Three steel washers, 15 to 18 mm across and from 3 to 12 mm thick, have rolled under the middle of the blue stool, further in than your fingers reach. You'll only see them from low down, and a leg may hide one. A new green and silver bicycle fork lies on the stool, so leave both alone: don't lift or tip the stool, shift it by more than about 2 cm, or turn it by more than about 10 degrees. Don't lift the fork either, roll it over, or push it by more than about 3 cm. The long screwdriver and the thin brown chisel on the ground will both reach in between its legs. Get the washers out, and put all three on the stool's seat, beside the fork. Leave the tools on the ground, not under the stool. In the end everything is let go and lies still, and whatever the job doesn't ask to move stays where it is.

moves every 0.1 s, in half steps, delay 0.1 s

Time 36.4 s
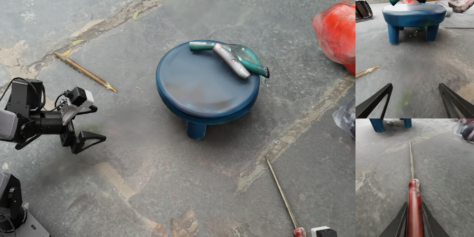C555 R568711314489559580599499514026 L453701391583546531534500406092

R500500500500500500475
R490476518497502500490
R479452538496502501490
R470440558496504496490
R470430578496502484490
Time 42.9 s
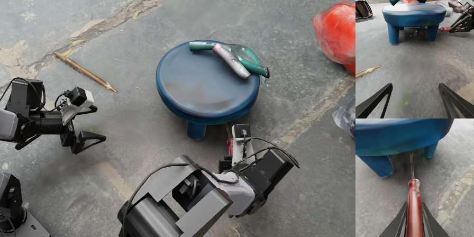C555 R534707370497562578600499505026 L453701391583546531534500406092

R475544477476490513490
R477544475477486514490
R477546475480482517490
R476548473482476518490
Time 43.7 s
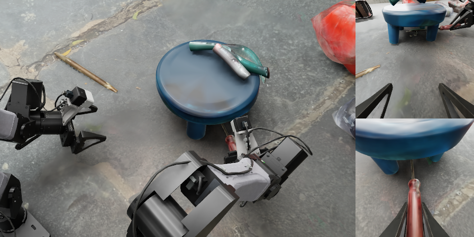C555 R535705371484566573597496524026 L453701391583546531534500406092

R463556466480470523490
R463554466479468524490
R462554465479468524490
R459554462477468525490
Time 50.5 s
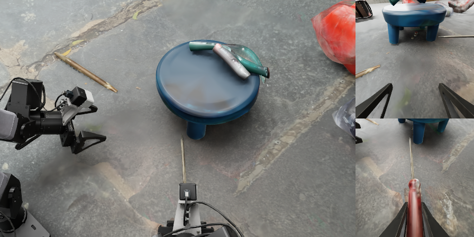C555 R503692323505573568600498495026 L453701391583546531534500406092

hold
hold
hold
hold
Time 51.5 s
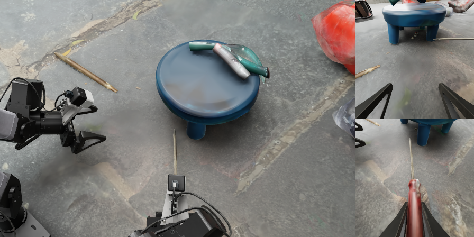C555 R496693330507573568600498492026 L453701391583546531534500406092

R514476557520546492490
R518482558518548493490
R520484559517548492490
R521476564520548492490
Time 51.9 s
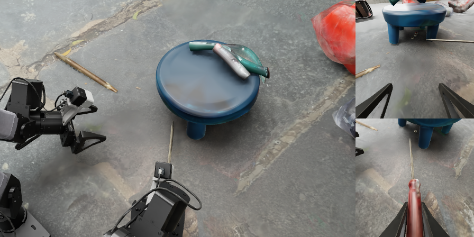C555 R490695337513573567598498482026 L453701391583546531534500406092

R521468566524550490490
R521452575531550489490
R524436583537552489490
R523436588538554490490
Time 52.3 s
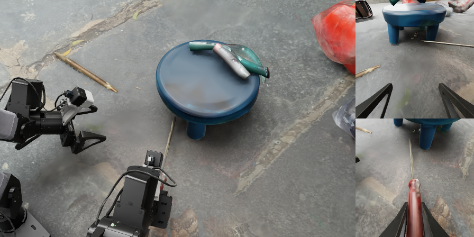C555 R486697344520574564596498473026 L453701391583546531534500406092

R521432592541556490490
R518432598542560489490
R517436596542562489490
R517446591537566489490
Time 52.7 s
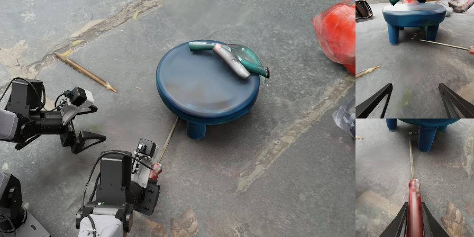C555 R482700353531573561591496459026 L453701391583546531534500406092

R518454583533568487490
R521460575528568483490
R523468565523568480490
R527470555521568479490
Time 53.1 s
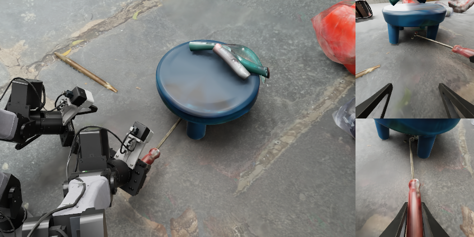C555 R479701366548570554579494438026 L453701391583546531534500406092

R530470550521566476490
R531474548527562473490
R530478547531558469490
R528476528528546472490
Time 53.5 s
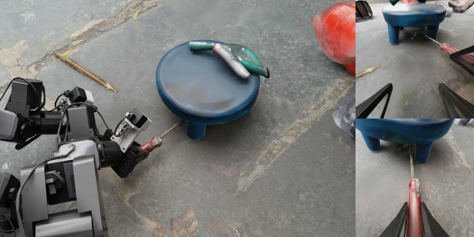C555 R479702375561566545564493423026 L453701391583546531534500406092

R525480520525536475490
R525470508521526476490
R524466507517520477490
R523464506516516479490
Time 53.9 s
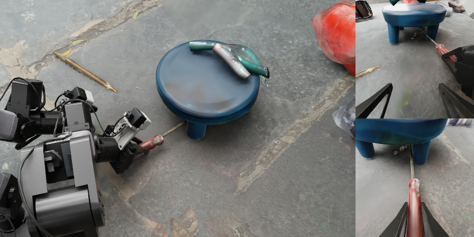C555 R480705379568561541554495416026 L453701391583546531534500406092

R524464504514516480490
R524464504513514479490
R524464504513514479490
R524468501510514479490
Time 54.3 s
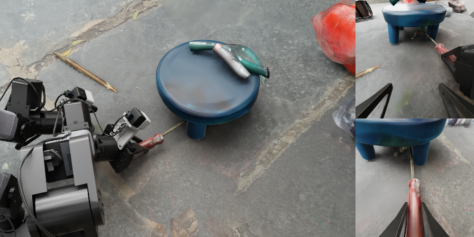C555 R480704379568560541553497416026 L453701391583546531534500406092

R523472497508512480490
R521478496506510483490
R520482492503508486490
R516486493501506487490
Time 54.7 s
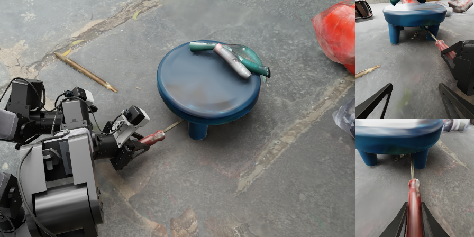C555 R481702380572556541551498414026 L453701391583546531534500406092

R511490494500504492490
R507494496
R503498497
hold
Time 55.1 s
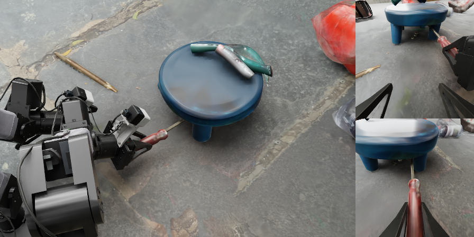C555 R482700380576552540548497413026 L453701391583546531534500406092

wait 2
R501502507503492506490
R506504514506486511490
R504508516506484514490
R503506520507482518490
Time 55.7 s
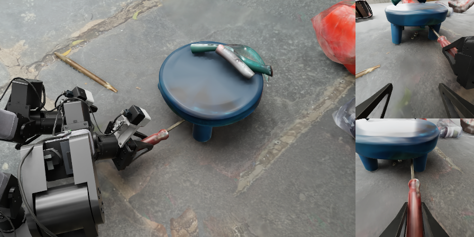C555 R483701380575552540550495413026 L453701391583546531534500406092

R500510520507482518490
R499516518506484517490
R494512517504484516490
R494512517503486514490
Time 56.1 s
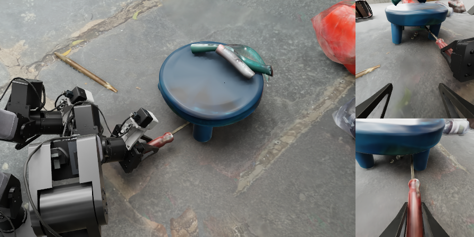C555 R486705380572555542552495415026 L453701391583546531534500406092

R493516516503488514490
R494522511501488513490
R493522510501488513490
R492526508501488513490
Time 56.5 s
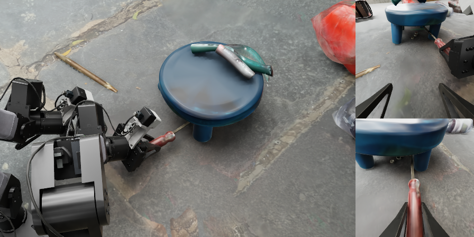C555 R487705381571556542553496415026 L453701391583546531534500406092

R492526508500488514490
R492530508499488516490
R490534507497488517490
R490532507499488516490
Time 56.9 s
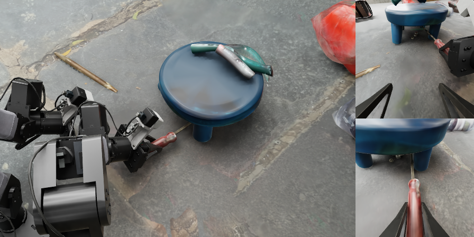C555 R488706381570558542554496416026 L453701391583546531534500406092

R487530507500488514490
R486526506500488511490
R486522508500488511490
R486520508500490511490
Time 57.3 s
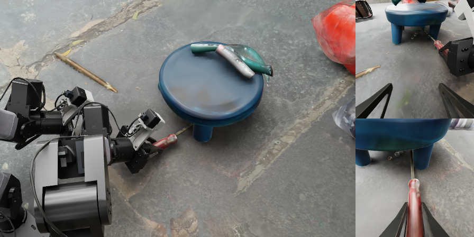C555 R488707381569559542554496416026 L453701391583546531534500406092

R486520508501490513490
R487518507501492510490
R490512507503494508490
R493506507503496506490
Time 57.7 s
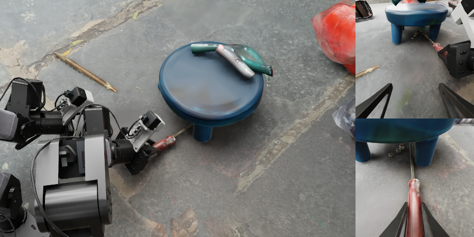C555 R487710381566562544557497418026 L453701391583546531534500406092

R497500506
hold
hold
hold
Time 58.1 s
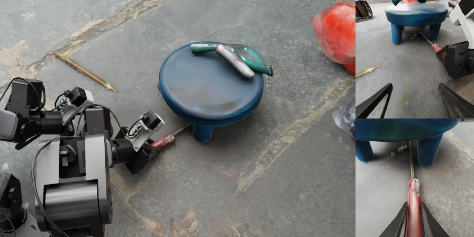C555 R487710382564562545558500419026 L453701391583546531534500406092

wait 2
R496514493493498504490
R494526489486498508490
R490520493490492510490
R484512499492486511490
R483502503497478511490
R483492508503472508490
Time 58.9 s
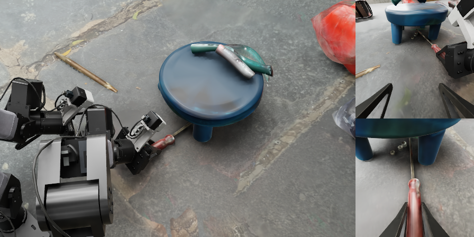C555 R487711382562563546559500420026 L453701391583546531534500406092

R487490501506464508490
R492488500506456506490
R499486493504450504490
R503486489504446501490
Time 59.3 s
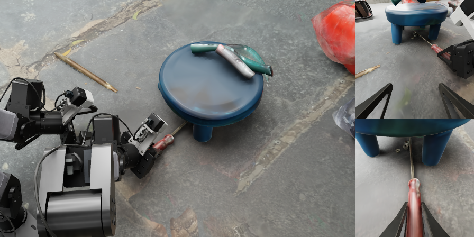C555 R487710380552564557572503431026 L453701391583546531534500406092

R506486486503446500490
R506488486503444497490
R504488487503444497490
R506490486503444497490
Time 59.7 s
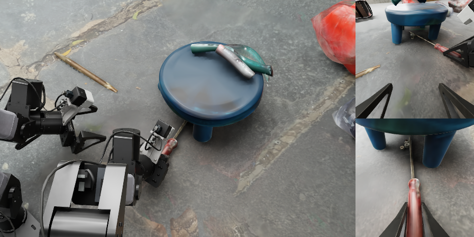C555 R491710374538564567586503448026 L453701391583546531534500406092

R504492484501444499490
R501492484501446499490
R497496480500446500490
R496498476499448501490
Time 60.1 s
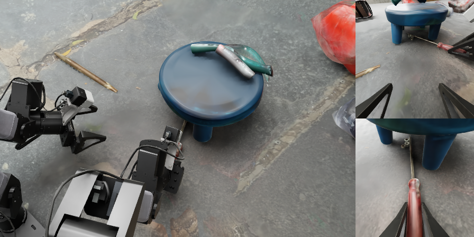C555 R496710370524564573594502467026 L453701391583546531534500406092

R493502473496448504490
R490506470493450507490
R489508475494450508490
R490508479493452510490
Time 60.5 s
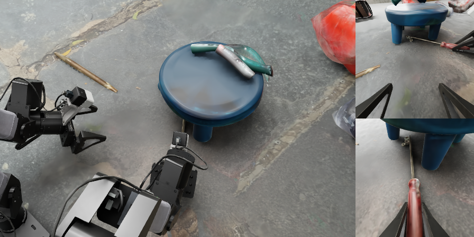C555 R499710367512564576599502483026 L453701391583546531534500406092

R489512483493456510490
R484516484492460511490
R475514489494464511490
R467514490493466513490
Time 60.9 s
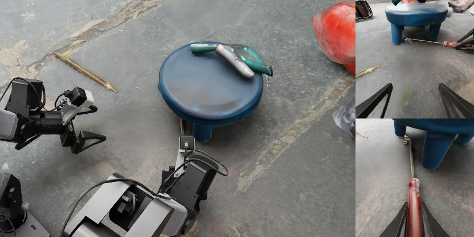C555 R503710364501564577600501497026 L453701391583546531534500406092

R458512492494466514490
R453512490494466514490
R445510490496464516490
R442510490496464516490
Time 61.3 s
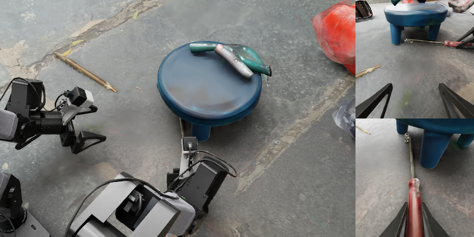C555 R504710362496565576600499506026 L453701391583546531534500406092

R436508493496464518490
R439508496494468517490
R439506499494470517490
R436506499496472516490
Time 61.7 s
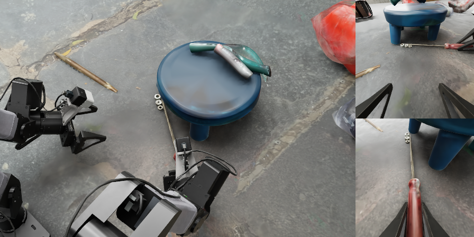C555 R500710362487565575599500517026 L453701391583546531534500406092

R436506499496472516490
R438504497496474516490
R438502491496476516490
R435500486496476516490
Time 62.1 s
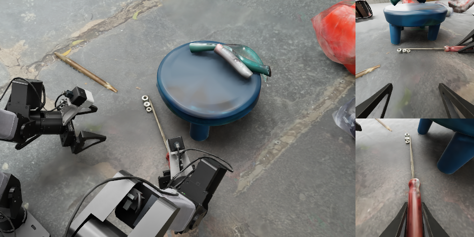C555 R496710362481564574597500525026 L453701391583546531534500406092

R432498480494480514490
R431498476496484513490
R435498475494488511490
R445496479497494508490
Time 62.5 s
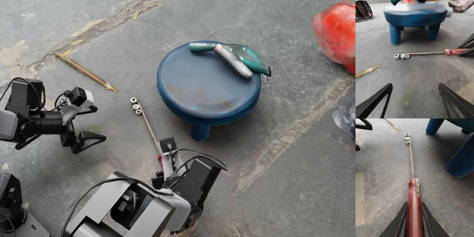C555 R492710361477564573595500530026 L453701391583546531534500406092

R456494484499496507490
R462494487499498507490
R469494489499498507490
R472496489496500507490
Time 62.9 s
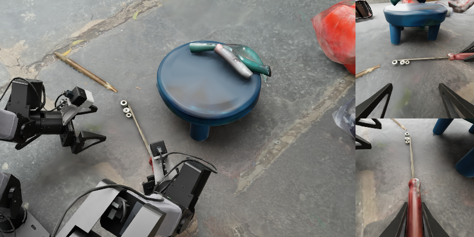C555 R487710359476564573595500531026 L453701391583546531534500406092

R480476494497498508490
R489458500499496513490
R493434496503492511490
R497412497508488511490
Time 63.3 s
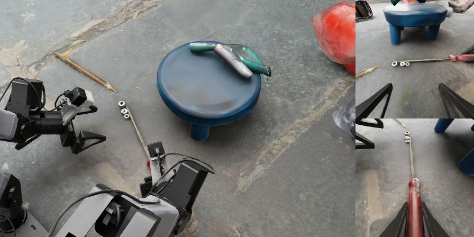C555 R486709357476567571595503531026 L453701391583546531534500406092

R510416476514486508490
R517428455517484508490
R513448448516484510490
R514462446514484508490
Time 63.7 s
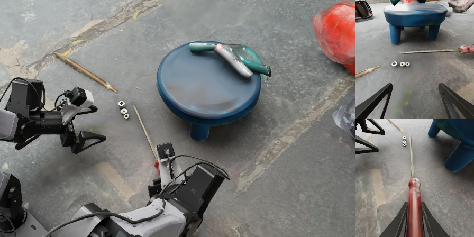C555 R494703350477565572596502529026 L453701391583546531534500406092

R517468449514486506490
R521468456516488504490
R517478472516490501490
R507486487516488501490
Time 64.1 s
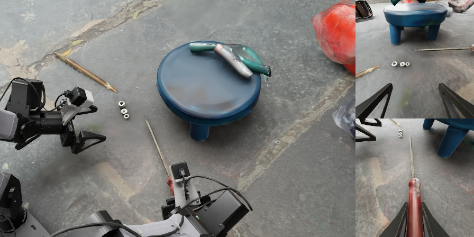C555 R500704341478566572596501528026 L453701391583546531534500406092

R501494499514490503490
R500500500511492506490
R497494503511494506490
R496494507511494506490
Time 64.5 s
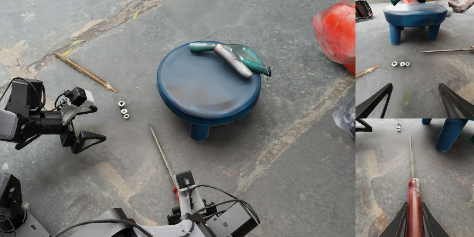C555 R503708338480567571596499528026 L453701391583546531534500406092

R493494510511494506490
R492498508510496507490
R492500508508496506490
R492502506507498507490
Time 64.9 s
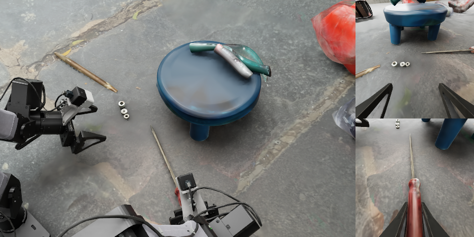C555 R504709338480567572596497529026 L453701391583546531534500406092

R490504504506498506490
R489502503506498508490
R489498503506498508490
R487496501504498510490
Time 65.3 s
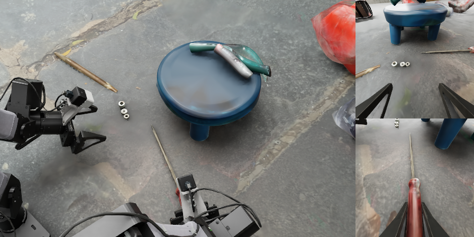C555 R504710338481566572596496529026 L453701391583546531534500406092

R487494501504498510490
R486494503504498510490
R486494503504498510490
R486494503503498508490
R487494501503498508490
R489494503504498507490
R489494503504498507490
R492494503503498506490
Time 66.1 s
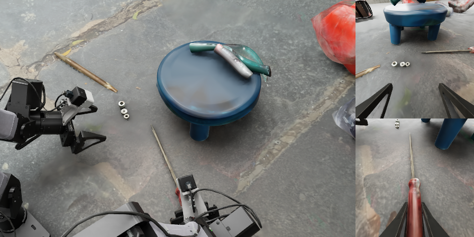C555 R504710338479565573596497529026 L453701391583546531534500406092

R493496501
R496498501
hold
hold
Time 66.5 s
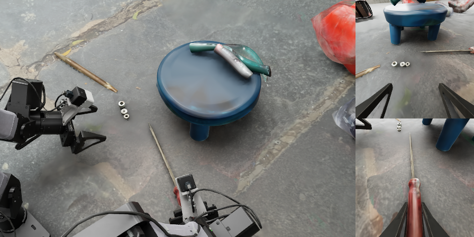C555 R503710338478564573595499530026 L453701391583546531534500406092

hold
R501498501500500500514 L475502497493504499500
R503496500500500500513 L451502496486508497500
R499466504496504501515 L439496507490506496500
R496442507489506503500 L448492510494508494500
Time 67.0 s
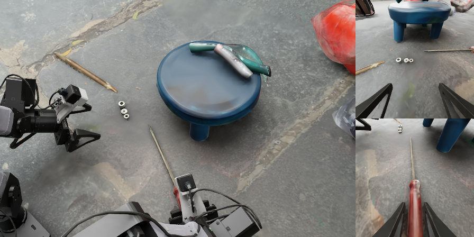C555 R502709338476563574595501530039 L445701394582547532537499407092

R500430508486508500500 L469494497497510494500
R504440535492508492500 L472492500497510494500
R503466551493512487500 L470490504500508494500
R504480566496512482500 L465488513500506494500
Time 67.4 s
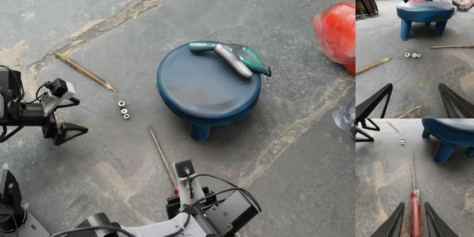C555 R498699343474563573595503531041 L439701398582548532536500407092

R523480554500516477500 L477490503500506494500
R523484559501516479500 L479490501497506494500
R511490568499514482500 L476490504497506494500
R494494582497512483500 L466490514499504493500
